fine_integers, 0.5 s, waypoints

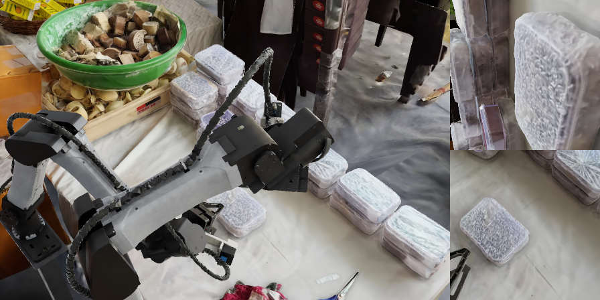R 341 -220 318, 53 46 -71, 65 -76 0, 93. L 319 -96 79, 93 10 -37, -37 -1 -93, 66. Camera -118 -596 917, 50 53 -68, 73 -68 0
34109,-22045,31759,-25090,-9335,-10382,9296,31873,-9623,7870,-15197,14031,-9303,6615

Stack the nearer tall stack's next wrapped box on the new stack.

34108,-22072,31761,-25092,-9336,-10383,9320,33073,-7525,10934,-15163,14126,-9213,5140
